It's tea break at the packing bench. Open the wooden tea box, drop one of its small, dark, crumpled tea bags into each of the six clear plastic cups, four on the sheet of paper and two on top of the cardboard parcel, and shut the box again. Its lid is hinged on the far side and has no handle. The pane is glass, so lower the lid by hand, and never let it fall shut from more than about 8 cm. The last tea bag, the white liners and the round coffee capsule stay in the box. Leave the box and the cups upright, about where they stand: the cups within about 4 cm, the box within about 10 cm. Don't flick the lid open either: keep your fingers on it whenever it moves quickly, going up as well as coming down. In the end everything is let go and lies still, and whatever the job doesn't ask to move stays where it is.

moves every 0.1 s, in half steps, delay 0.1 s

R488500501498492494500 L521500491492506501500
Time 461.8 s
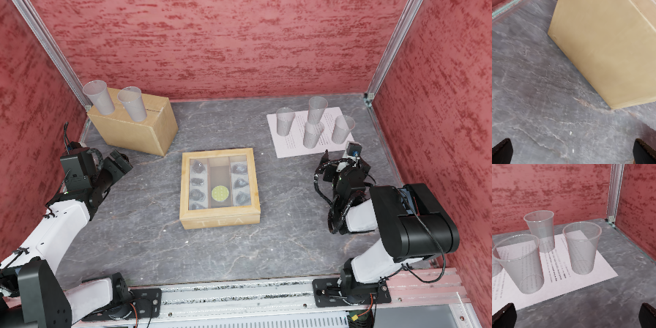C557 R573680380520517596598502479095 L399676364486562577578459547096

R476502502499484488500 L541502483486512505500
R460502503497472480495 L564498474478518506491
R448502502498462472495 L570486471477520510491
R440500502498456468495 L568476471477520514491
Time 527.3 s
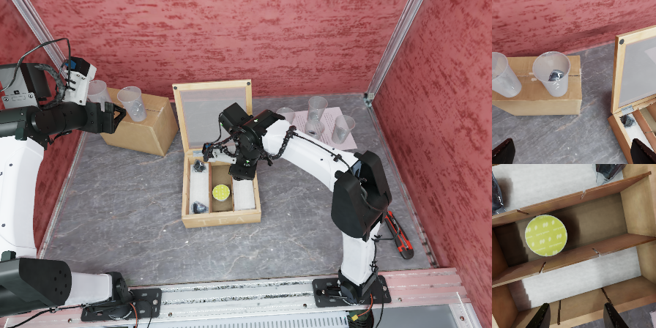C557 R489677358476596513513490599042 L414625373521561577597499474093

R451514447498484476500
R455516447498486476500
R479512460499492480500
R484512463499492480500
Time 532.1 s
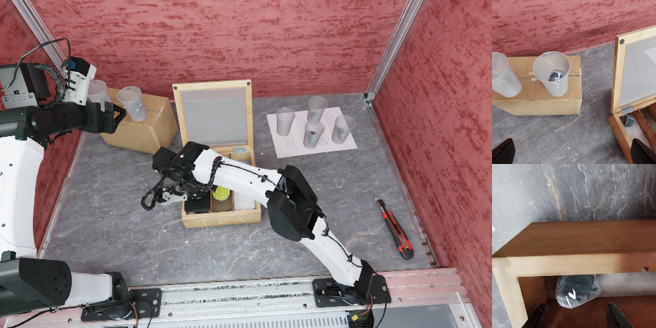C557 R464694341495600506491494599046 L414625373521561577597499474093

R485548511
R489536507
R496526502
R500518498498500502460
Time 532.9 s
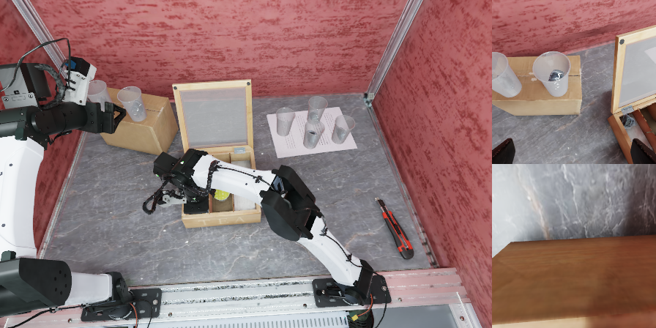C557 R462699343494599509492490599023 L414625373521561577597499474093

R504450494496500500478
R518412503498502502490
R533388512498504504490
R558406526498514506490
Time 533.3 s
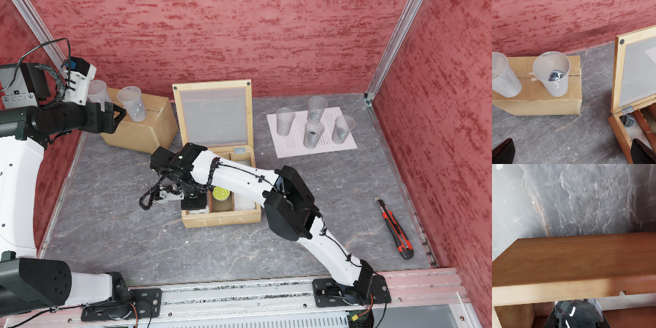C557 R462691343493599510492490599023 L414625373521561577597499474093

R572418539499522512490
R581432552503526518490
R576444557505528522490
R562452558506526526490
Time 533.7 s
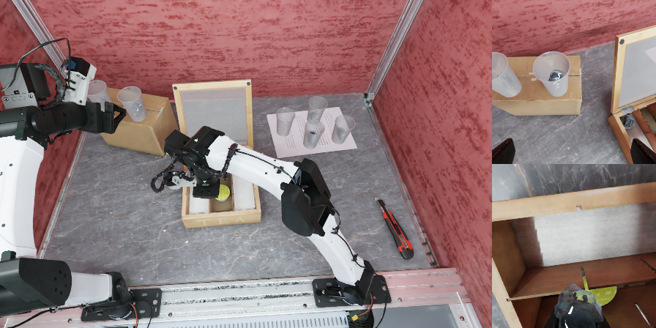C557 R475683350494599510504490599023 L414625373521561577597499474093

R550458562508524529490
R548460561508524529490
R550458564510524529490
R550456562510524529490
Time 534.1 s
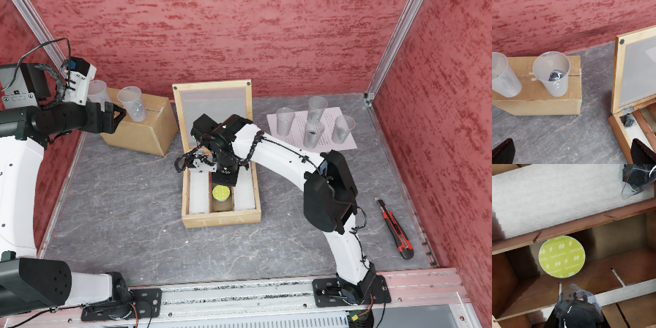C557 R486681359488598513518489598023 L414625373521561577597499474093

R552454562512524529490
R550454562512524529490
R552456562512522529490
R552456564512522529490
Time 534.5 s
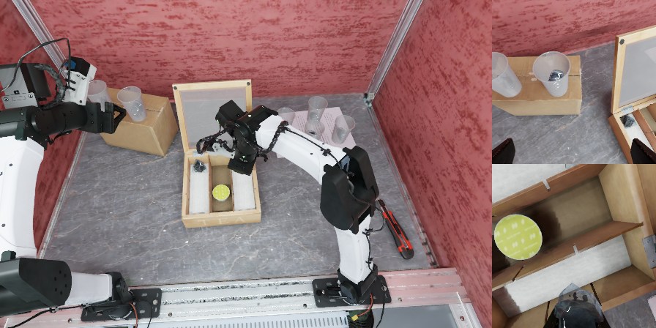C557 R496679368483597518532488594023 L414625373521561577597499474093

R554458564512522527490
R552456564514522527490
R552456562514524527490
R550454562514524529490
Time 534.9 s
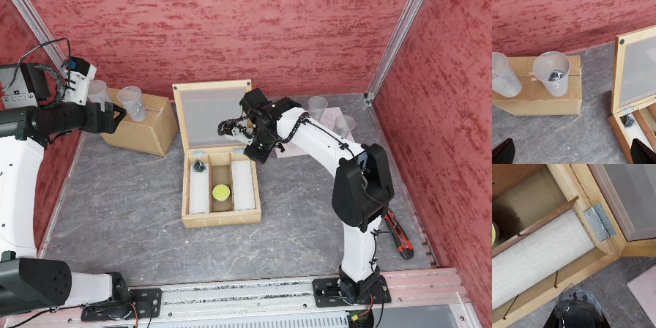C557 R507677377479595523546489588023 L414625373521561577597499474093

R550452564516526529490
R550452567516526531490
R550454567516528531490
R547452571516526529490
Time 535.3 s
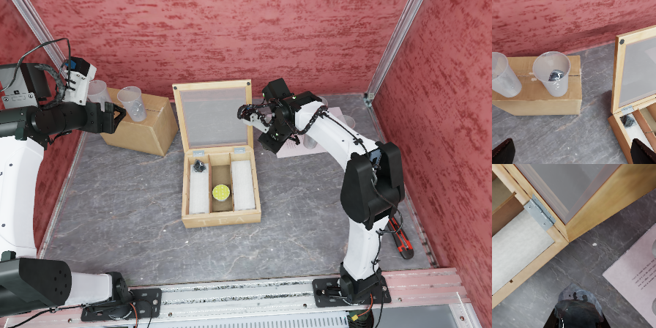C557 R515675386476593528558490581022 L414625373521561577597499474093

R545452573516524527490
R539450577516520525490
R536450587518518523490
R532460592516518523490
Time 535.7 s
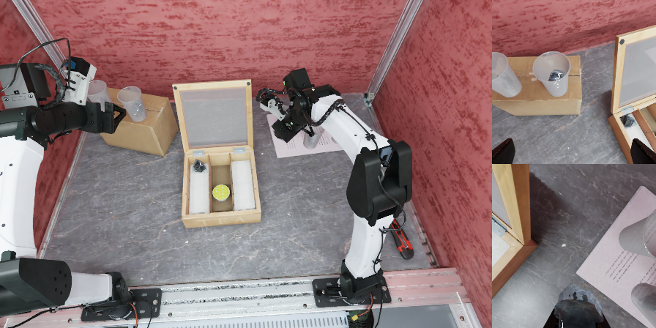C557 R525670397472589537570493571022 L414625373521561577597499474093

R530470592514520523490
R517478567511514519490
R512474563513512519490
R508470559513512517490
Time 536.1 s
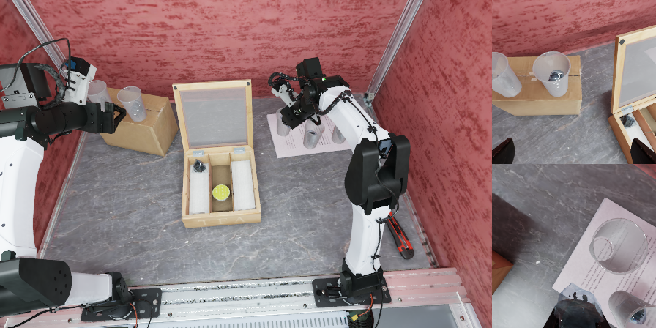C557 R530670407471587541577496563022 L414625373521561577597499474093

R510466565513512517490
R510472553513510515490
R511476545511510515490
R510478537509508513490
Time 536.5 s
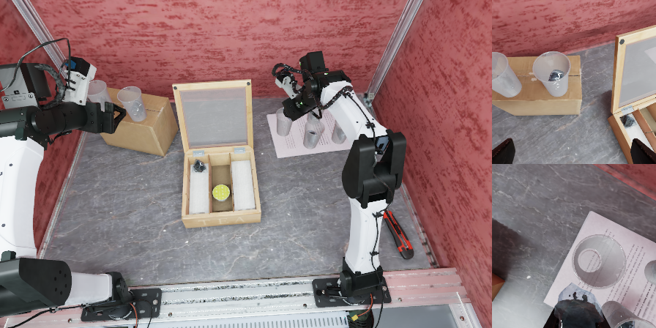C557 R532668413471585544581497559022 L414625373521561577597499474093

R507476541511506513490
R507476539511506513490
R510478535509506513490
R508476535509506513490
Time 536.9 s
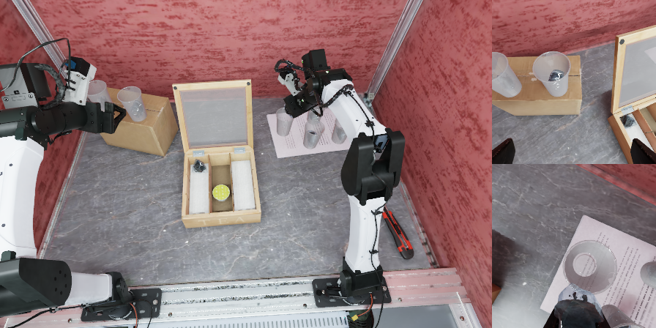C557 R533668416471584546583499556022 L414625373521561577597499474093

R508476535509504511490
R506478528509504511490
R505480520507502509490
R505482516507502509490
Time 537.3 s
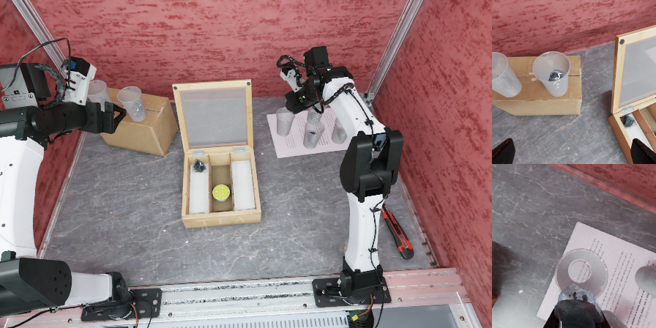C557 R534667419470583548585499553022 L414625373521561577597499474093

R503482514507500509490
R503484514508500507490
R503484514508500507490
R503482514508500507490
R503484514508500507490
R503484514508500507490
R503484514508500507490
R503482514508500507490
R503484514508500507490
R503484514508500507490
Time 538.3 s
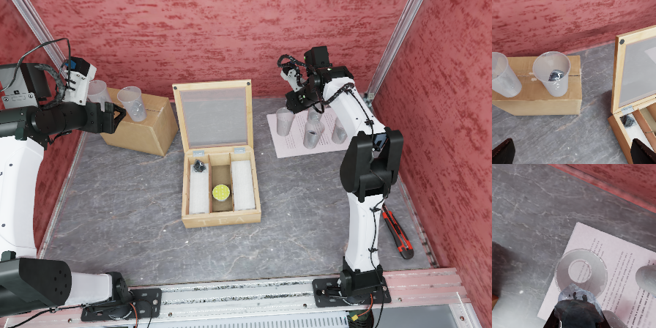C557 R534667420470582548585500553022 L414625373521561577597499474093

R501484514508498507490
R501484514508498507490
R501484514508498505490
R501484514508500505490
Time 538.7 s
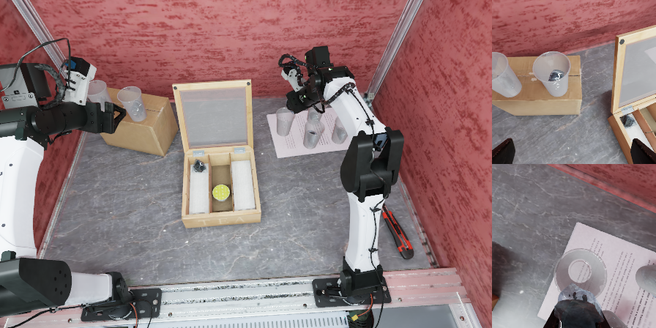C557 R534667420469582548585501553022 L414625373521561577597499474093

R499484514508500505490
R499486512508500505490
R499484512508498505490
R499484512508498505490
R499486512508498505490
R499486512508498505490
R499486512508498505490
R499486512508498505490
R499486512508498505490
R501486512508500505490
R501488510506500502490
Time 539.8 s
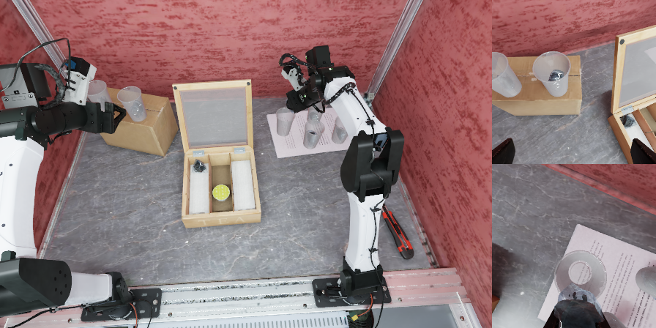C557 R534666420468581549585501553022 L414625373521561577597499474093

R500490506
R500492504
R498492504
R493506514
R488518525
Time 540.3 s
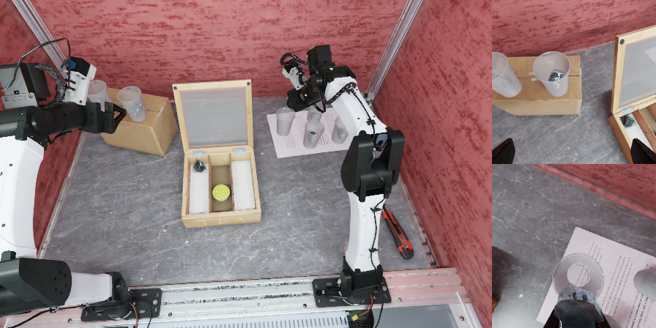C557 R535666421468581550585501553022 L414625373521561577597499474093

R481538537
R477552541
R480550529
R487538519
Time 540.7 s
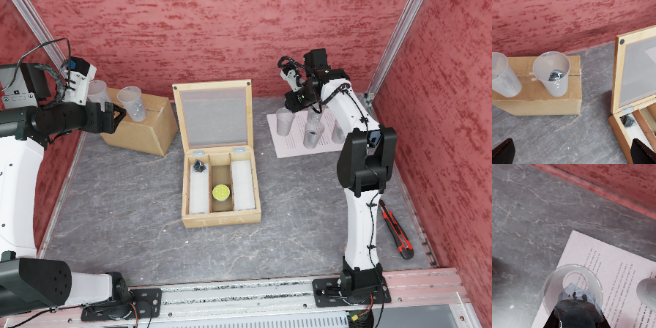C557 R534675426468581548585502553022 L414625373521561577597499474093

R489514511506500500518
R492508505504500500518
R492504501502500500516
R492504497
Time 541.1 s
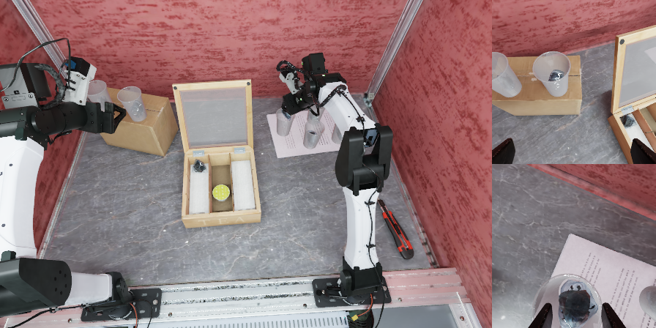C557 R533676428468580551585501553039 L414625373521561577597499474093

R497480488
R503452478
R496446472497496510506
R484438467499490522506
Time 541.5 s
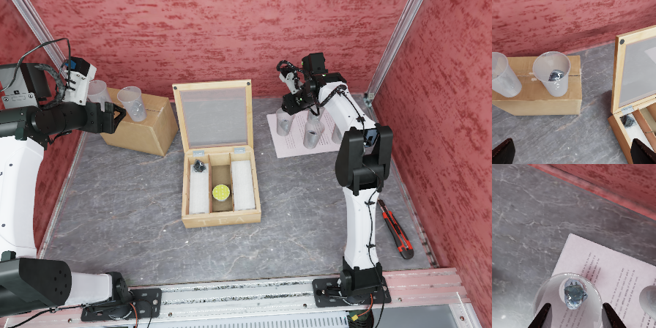C557 R533675427467581549585502553042 L414625373521561577597499474093

R466442470502484534507
R458444473503482542500
R451444479507478547505
R443440484511476549500
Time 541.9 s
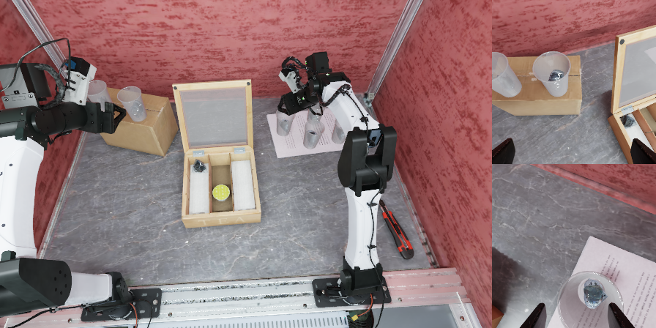C557 R529673424453576545580515558049 L414625373521561577597499474093

R441428484515472549505
R441416484517472551500
R445406480519470549500
R449402477521468550500
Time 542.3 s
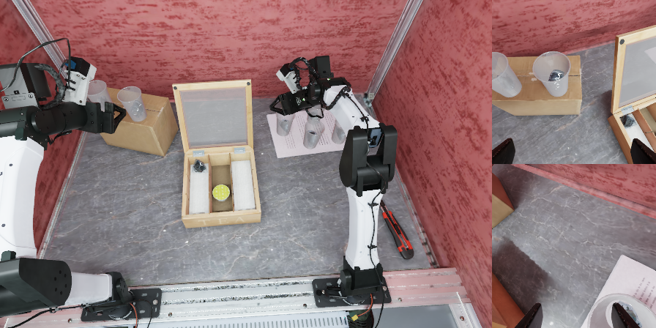C557 R521670423431560539566532568054 L414625373521561577597499474093

R454400469521466548500
R456398463521464548500
R461398455521462546506
R467398450521460544506
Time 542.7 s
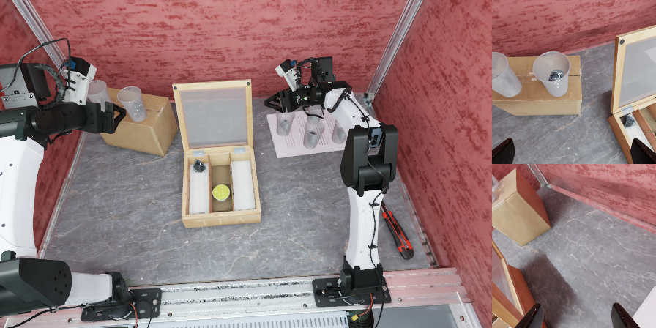C557 R515662421414541531548540578057 L414625373521561577597499474093

R472398446521460542505
R476398442519458541500
R483416453516470531500
R490434463513480519500
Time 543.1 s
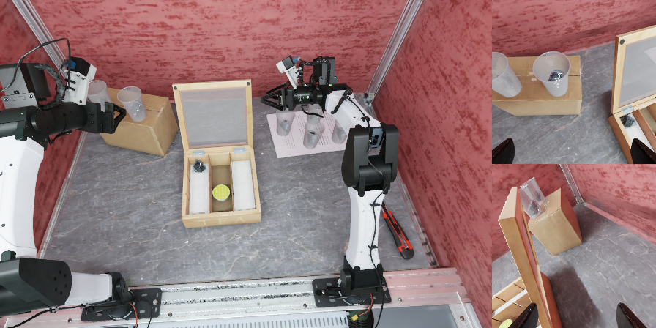C557 R511654416404523518526542587061 L414625373521561577597499474093

R496450472507488511500
R499456478506492506500
R499460480506496504500
R501462482506496504500
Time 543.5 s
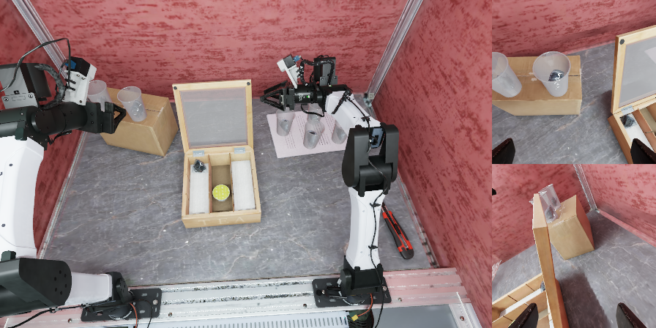C557 R511652415403519514521541589061 L414625373521561577597499474093

R501462484506498502500
R501464482
R501466484
R501466484
R501466484
R501466484
R501466484
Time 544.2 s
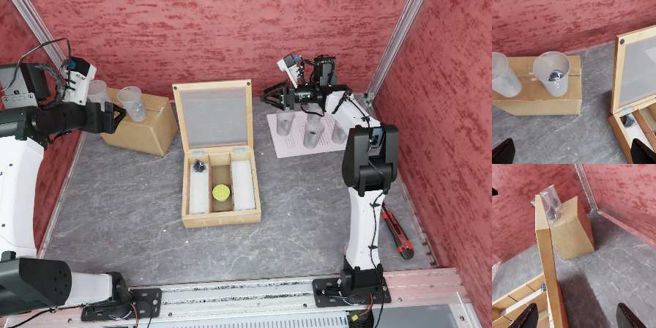C557 R510652415403519514521541589061 L414625373521561577597499474093

R501468484
R501478488
R501496492
R500508498
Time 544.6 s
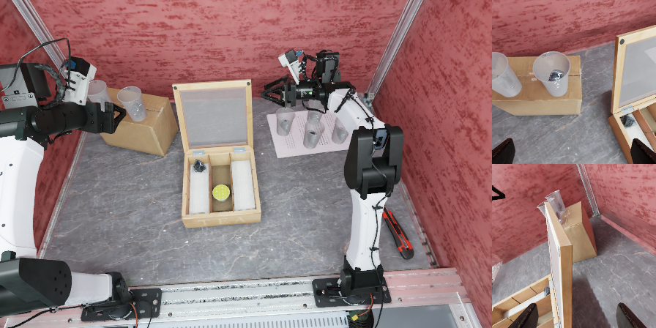C557 R511646413403517514520537591061 L414625373521561577597499474093

R500512498
R500510500
R500510500
R500510500
R500510500
R500510500
R500510500
R500510498
R484514495494494500500
R468518492494488500500
R451520491494482500500
